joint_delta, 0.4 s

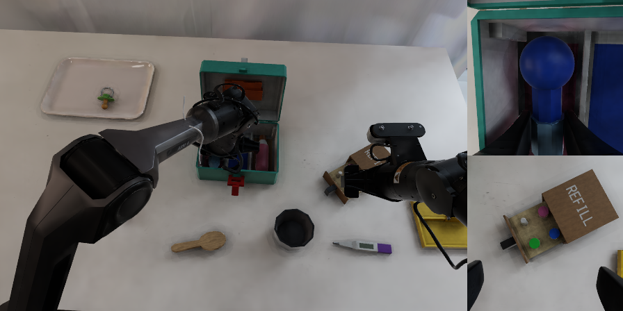R joints 7 76 -41 -7 34 16, 291 -240 126, 43 2 -90, 4 -100 0, 96. L joints -41 130 -98 16 61 -46, 392 66 27, 16 21 -97, 0 -98 -21, 26. Camera 6 10 693, 50 2 -87, 5 -100 1

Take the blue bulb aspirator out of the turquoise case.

R500500500500500500501 L500450485496546517474
